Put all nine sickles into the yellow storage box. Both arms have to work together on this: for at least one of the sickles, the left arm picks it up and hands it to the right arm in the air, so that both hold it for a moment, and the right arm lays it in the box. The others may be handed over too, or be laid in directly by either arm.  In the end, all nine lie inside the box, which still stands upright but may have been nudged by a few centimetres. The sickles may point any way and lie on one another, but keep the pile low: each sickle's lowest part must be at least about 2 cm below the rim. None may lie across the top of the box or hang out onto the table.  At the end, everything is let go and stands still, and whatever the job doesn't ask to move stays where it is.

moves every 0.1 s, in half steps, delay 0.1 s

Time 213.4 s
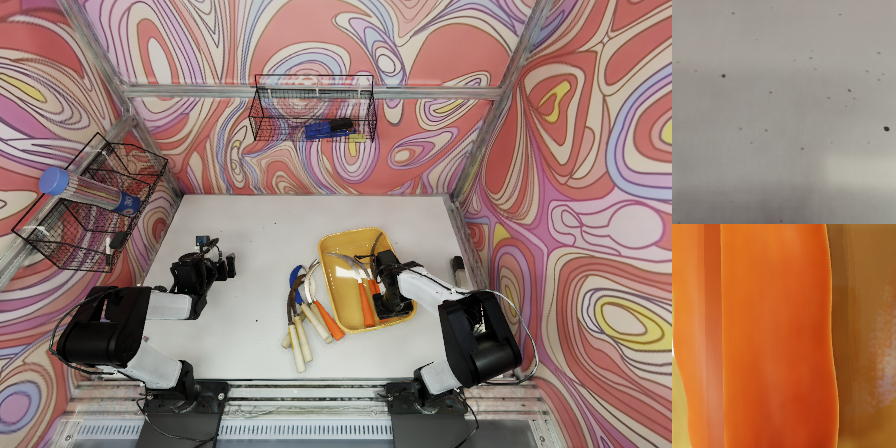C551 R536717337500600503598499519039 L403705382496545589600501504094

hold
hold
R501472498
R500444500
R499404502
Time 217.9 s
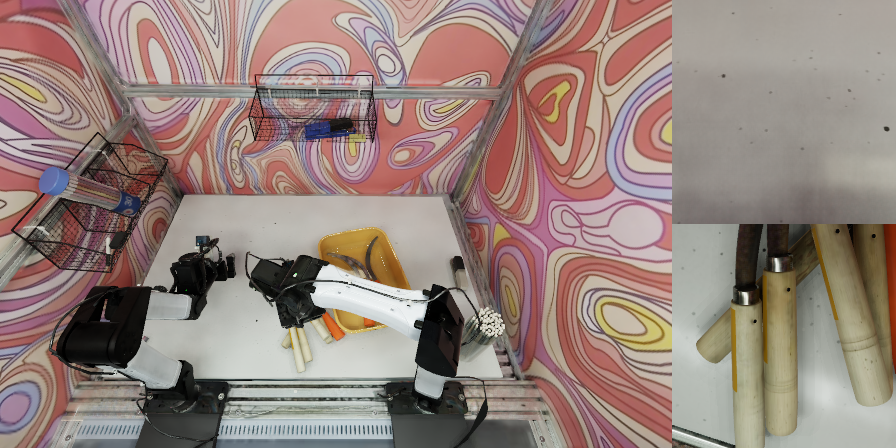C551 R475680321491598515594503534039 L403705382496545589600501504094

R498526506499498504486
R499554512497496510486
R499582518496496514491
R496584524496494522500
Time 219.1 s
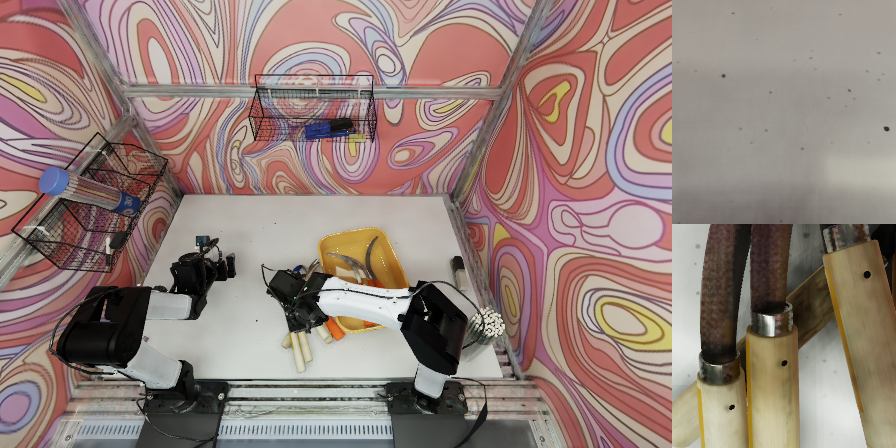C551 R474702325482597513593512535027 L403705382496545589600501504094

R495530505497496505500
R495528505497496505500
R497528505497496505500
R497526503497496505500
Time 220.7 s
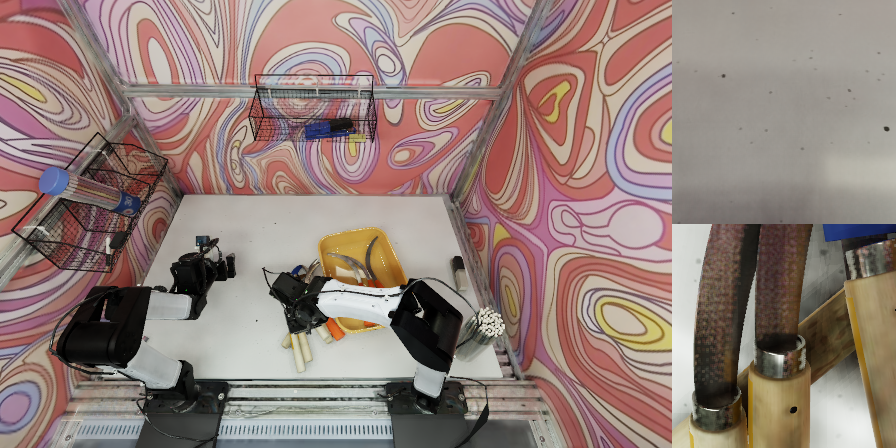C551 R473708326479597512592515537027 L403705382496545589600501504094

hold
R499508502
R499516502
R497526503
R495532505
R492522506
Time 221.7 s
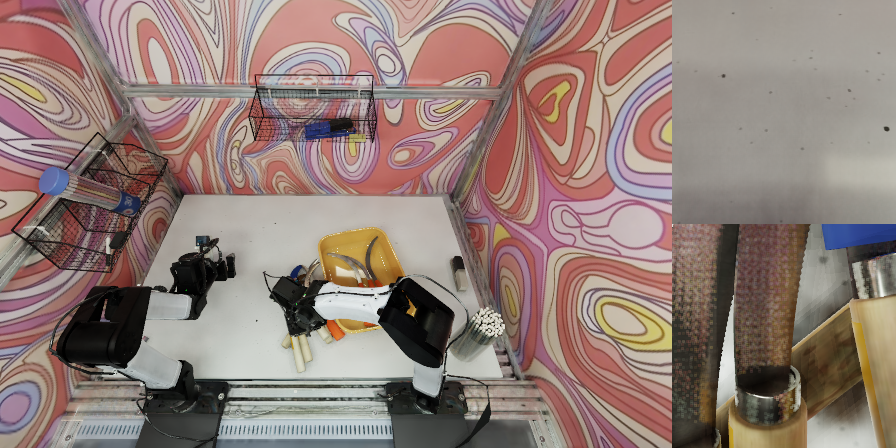C551 R472714327479597512592515537027 L403705382496545589600501504094

R495518505
R493518504
R495516505
R495510503
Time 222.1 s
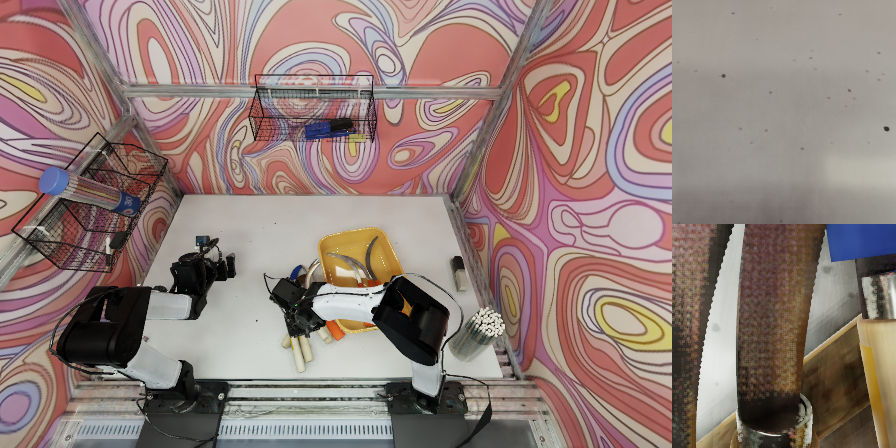C551 R472717327480597512592515537027 L403705382496545589600501504094

R495504503
R497500503
R498500501
R497500503
R497500503
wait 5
R498500501500500500473
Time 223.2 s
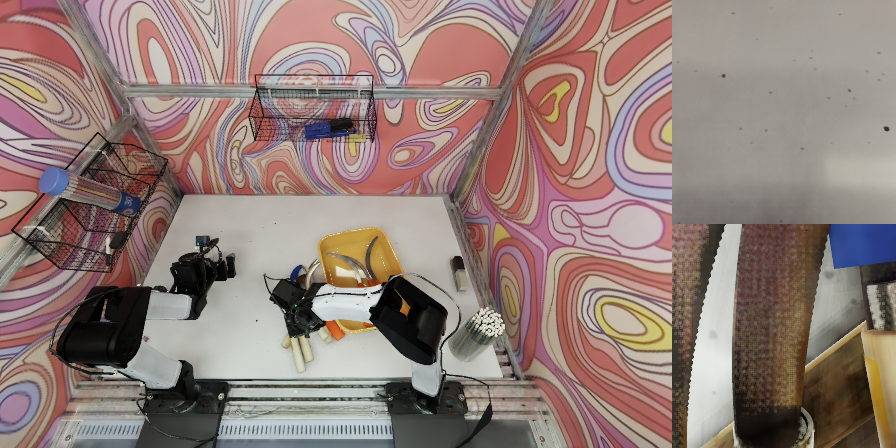C551 R471718327479597512592515537027 L403705382496545589600501504094

R498500501500500500473
R500500500500500500479
R500500500500500500479
R500500500500500500479
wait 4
R502484501
R502470501
R502442499
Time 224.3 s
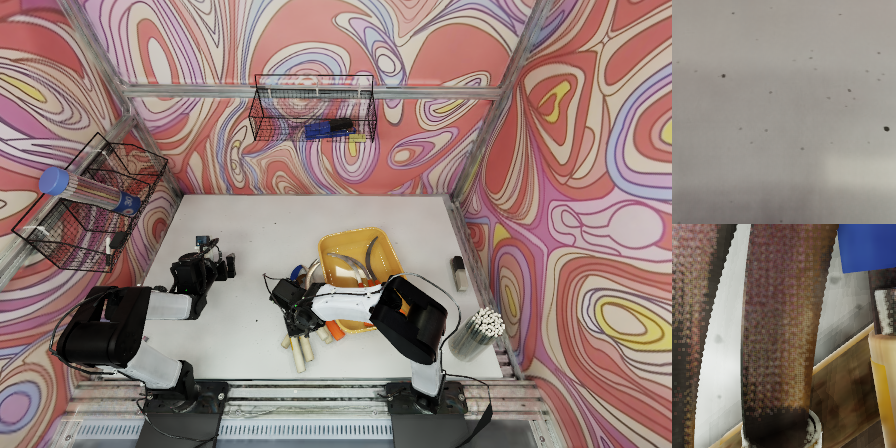C551 R471718327479597512592516537021 L403705382496545589600501504094

R502416499
R502380499
R505352495502500501490
R510378494
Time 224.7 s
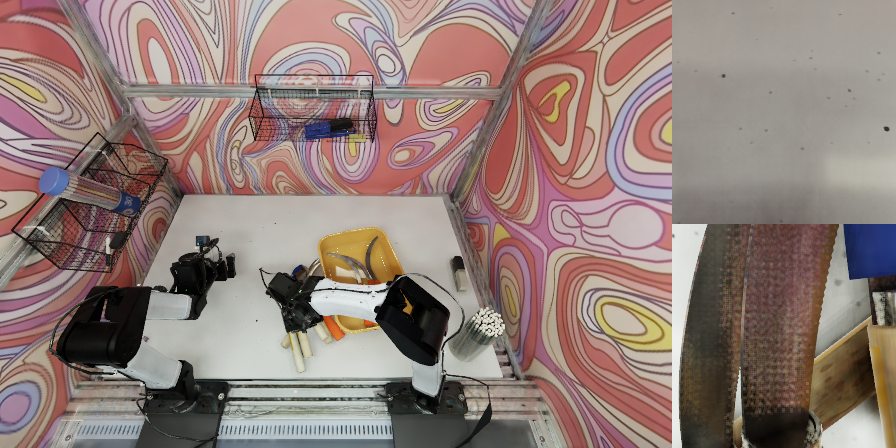C551 R470709328479597511592515537021 L403705382496545589600501504094

R517422490
R527468484498500493490
R524482486498500493490
R517480490
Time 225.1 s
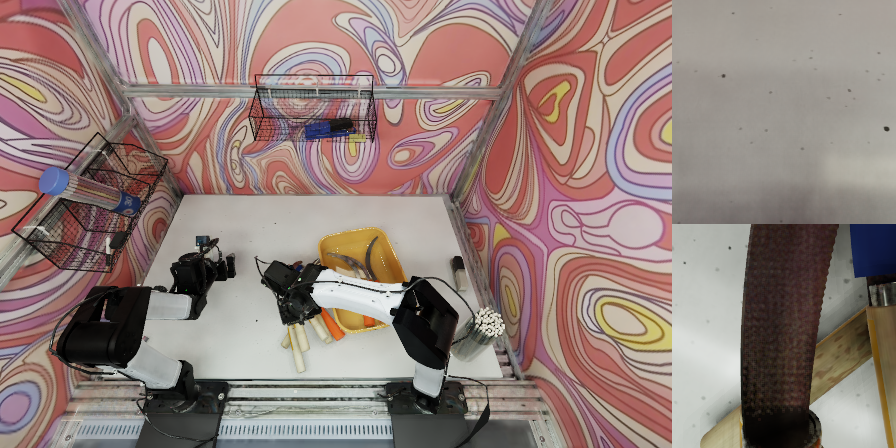C551 R470699328479597511592515537021 L403705382496545589600501504094

R510478494
R502478499
R498484499
R498494501
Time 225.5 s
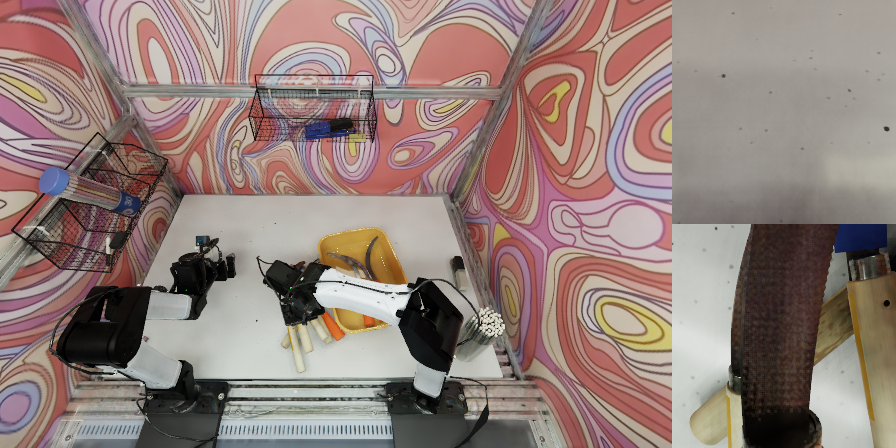C551 R472697327480597511592514537021 L403705382496545589600501504094

R496498501
R495500503
R495500503
R495500503
R495500503
R496500501
R495500503
R496500501
R497500503
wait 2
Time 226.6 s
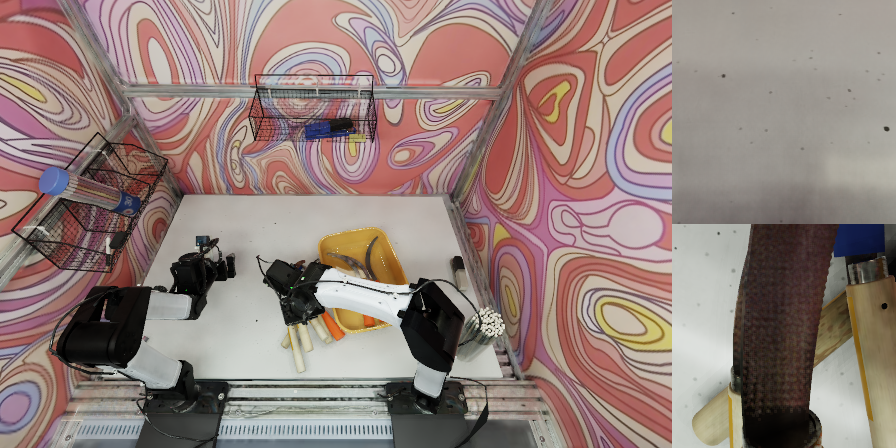C551 R472696328480597512592515537021 L403705382496545589600501504094

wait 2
R520488511499500498490
R538474522500500494490
R561466535499498489490
R579464539498498485490
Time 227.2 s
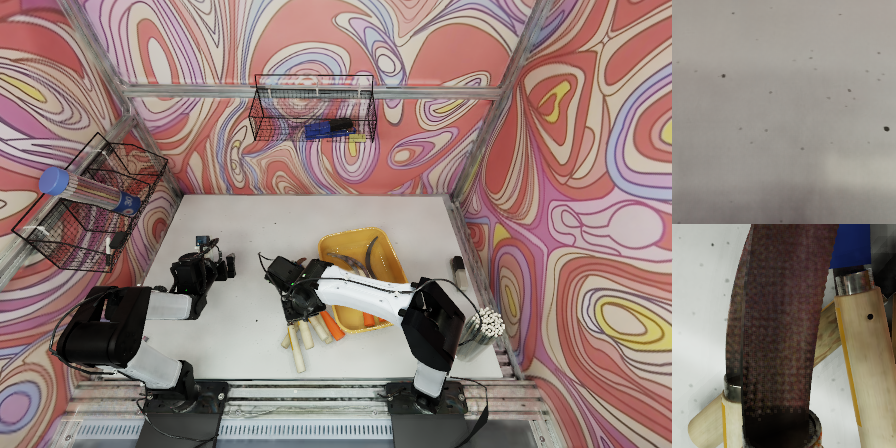C551 R473695330480597513592514536021 L403705382496545589600501504094

R580470534498496483490
R585482531497494479490
R589492532496492476490
R587496531495492478490
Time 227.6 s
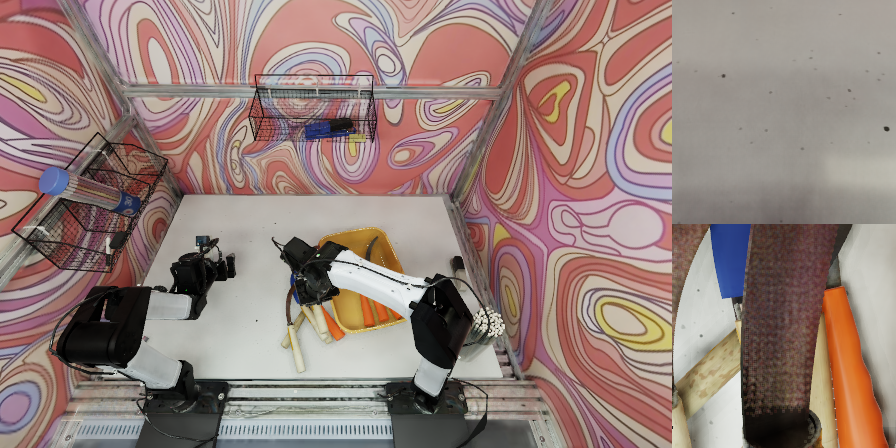C551 R483691338486598513593508535021 L403705382496545589600501504094

R588500534495492478490
R586504533495492478490
R581506532497492481490
R571530527496492484490
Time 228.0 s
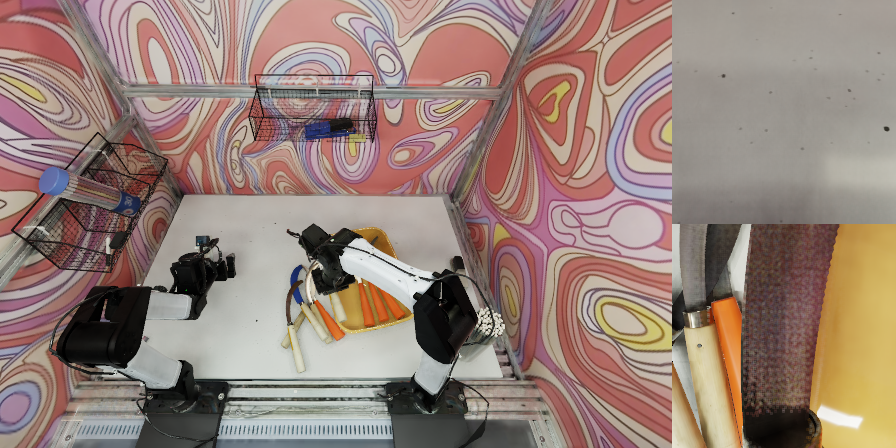C551 R495691346494599513594501535021 L403705382496545589600501504094

R565552521495492488490
R555566512494492490490
R536582503494492492490
R516586500497492495490
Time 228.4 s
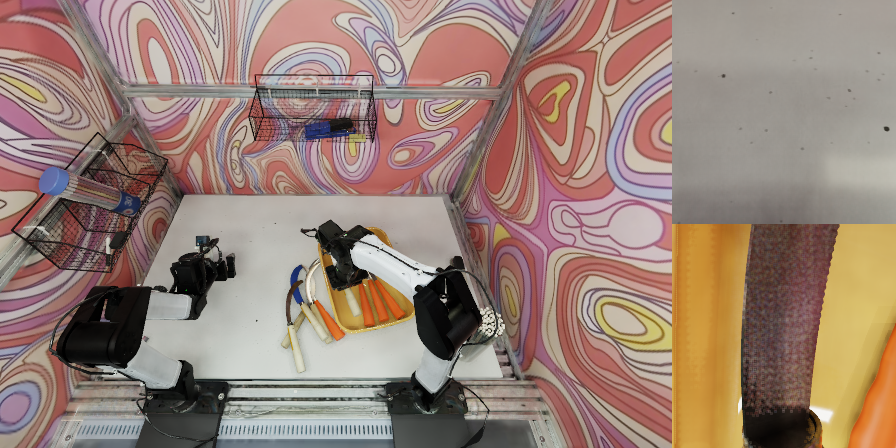C551 R505696350499599512594497535021 L403705382496545589600501504094

R507590498497494497490
R505574497497496497490
R505566497
R505558497
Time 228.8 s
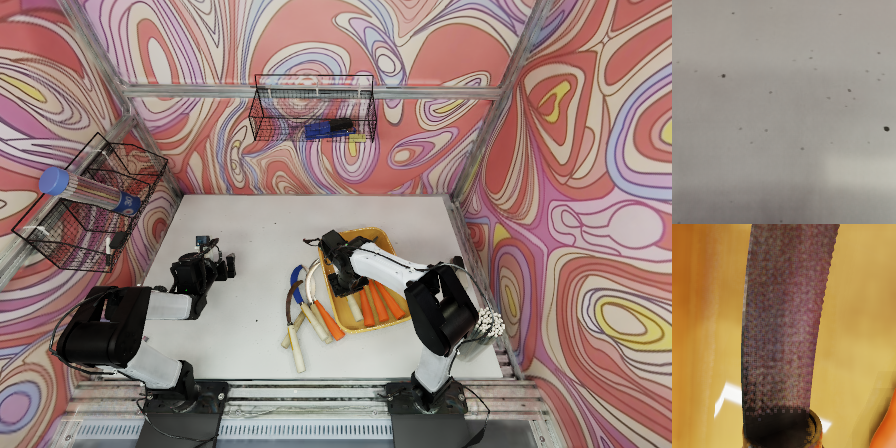C551 R505706351499599512593496537021 L403705382496545589600501504094

R508558494495498497490
R511558490493498494490
R511552489493498494490
R512546487493498494490
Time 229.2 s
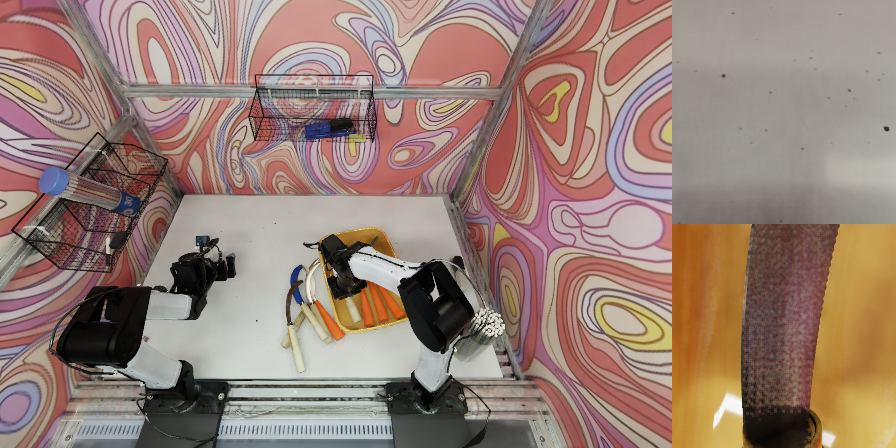C551 R505712352498599514593497537021 L403705382496545589600501504094

R514544487493498494490
R514542485493498494490
R515544483491498494490
R515542483491498494490
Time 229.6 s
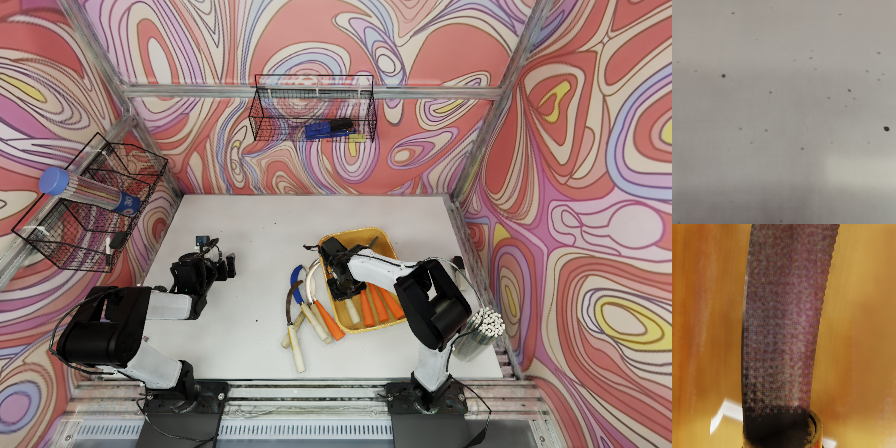C551 R504715352498599514593497537021 L403705382496545589600501504094

R515536483491498494490
R515530481491498494490
R515526481491498494490
R518526480491498494490
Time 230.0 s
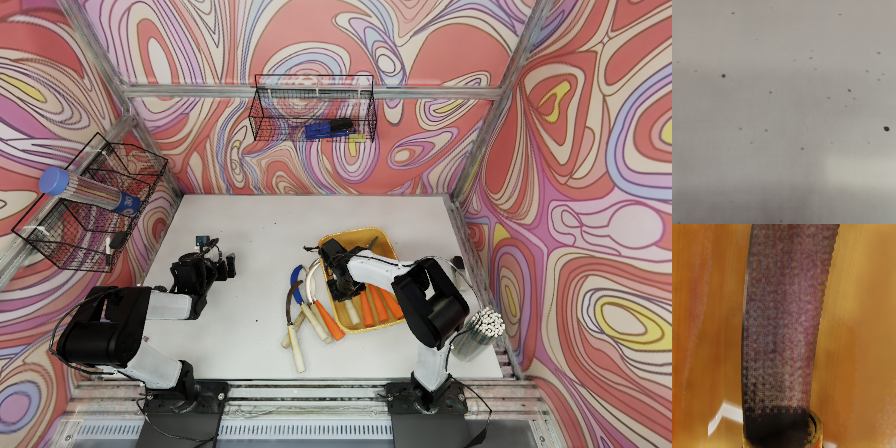C551 R504716352497599515593497538021 L403705382496545589600501504094

R518526480489498493490
R515522481491500494490
R509514488493500496490
R508506492
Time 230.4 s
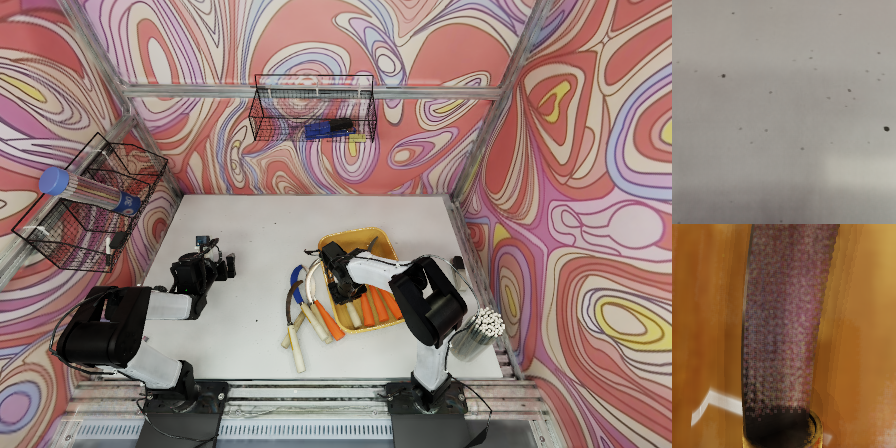C551 R505719351499599512592496538021 L403705382496545589600501504094

R506504491
R506504493
R504504493
R502504494
R502504494
R502504494
R502502494
R503502495
R503502497
R503502497
R503502497
R503502497
R503502497
R503502497
R503502497
R503502497499500498514
R503502497499500498513
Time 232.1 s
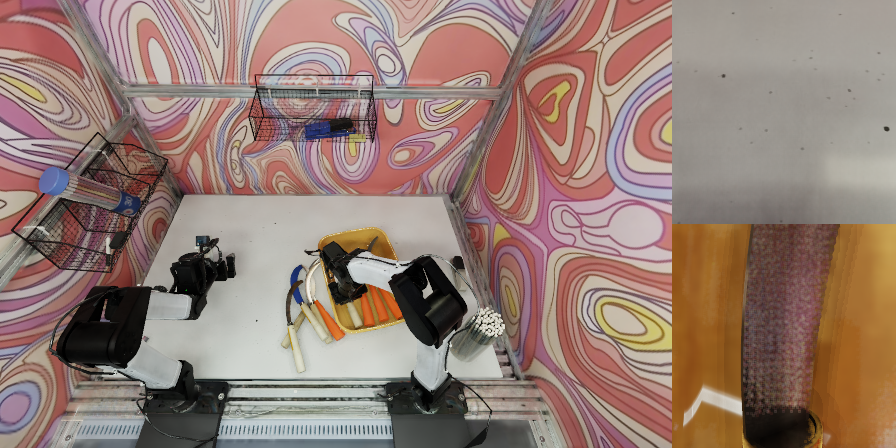C551 R506719351499599512592496538021 L403705382496545589600501504094

R503502497499500498512
R494494507
R485486517511500507500
R485486519511500507500
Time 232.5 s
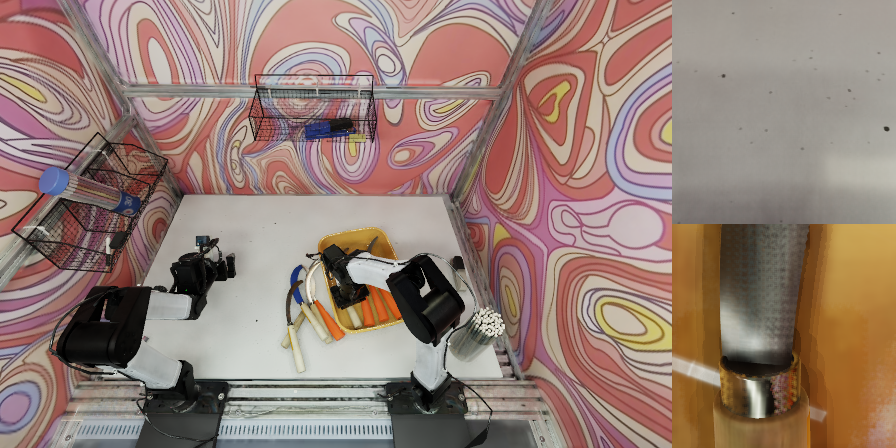C551 R508721348503600507592495539032 L403705382496545589600501504094

R485460517511500507500
R488434515509500506500
R488394515509500506500
R488366515507500504500
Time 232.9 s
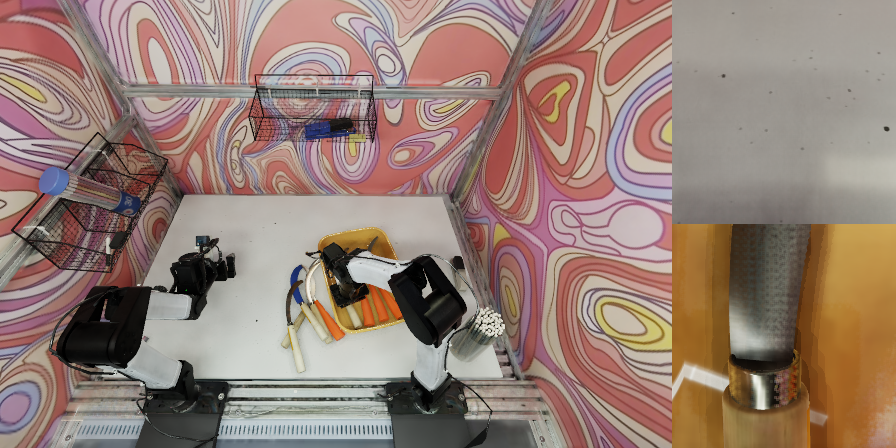C551 R507717349502600508592495538032 L403705382496545589600501504094

R491354504505500503500
R495358488501502502500
R485378457498502501500
R469390436497504503500
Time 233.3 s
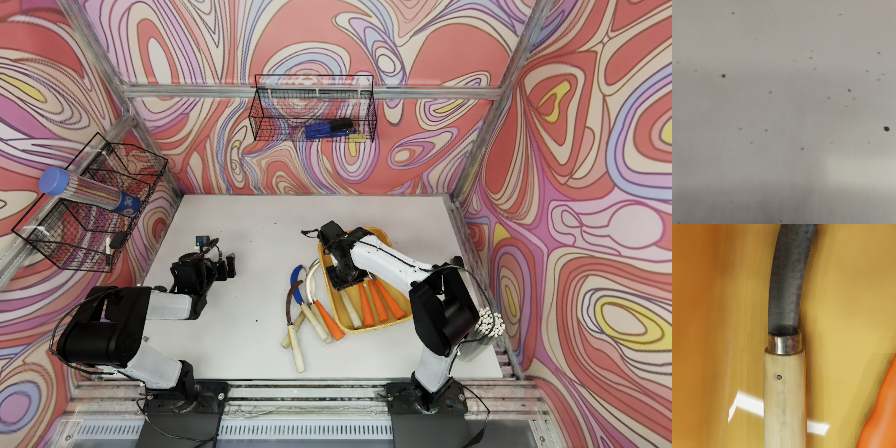C551 R504697352498599513593497537032 L403705382496545589600501504094

R454422417497502505500
R445446417498504508500
R451464427500508508500
R448470432501510511500
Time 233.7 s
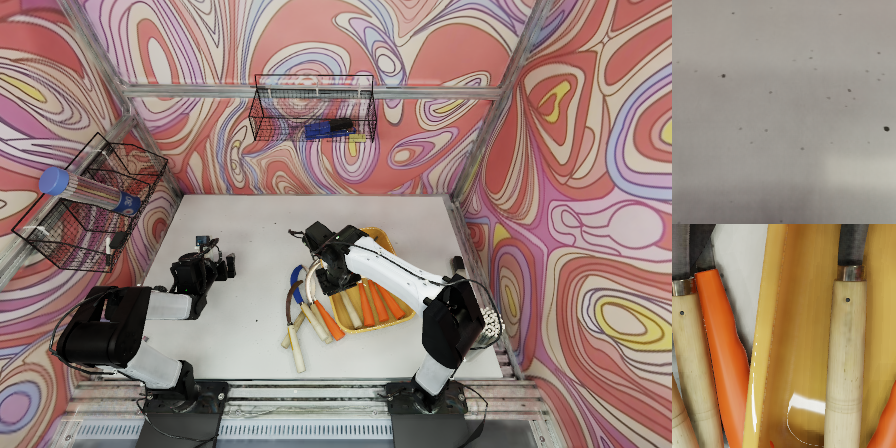C551 R497686341496599512592499538032 L403705382496545589600501504094

R443472435503510513500
R444472440505510514500
R440472437505510514500
R441472441505510514500
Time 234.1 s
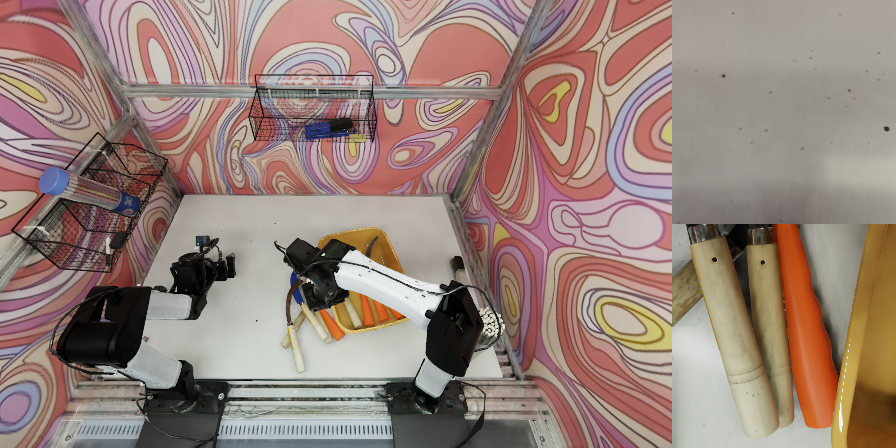C551 R489685330494599511593502537032 L403705382496545589600501504094

R442470445507510514500
R457470468507508512500
R463472476508508510500
R465476483508508508500
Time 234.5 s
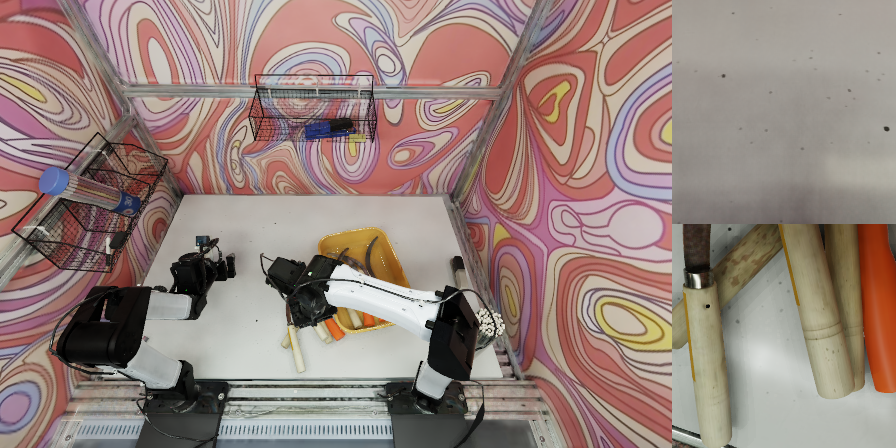C551 R481684321491599511594505535032 L403705382496545589600501504094

R466478481506506508500
R468482481507504506500
R474486487505504503500
R478490490506502502500
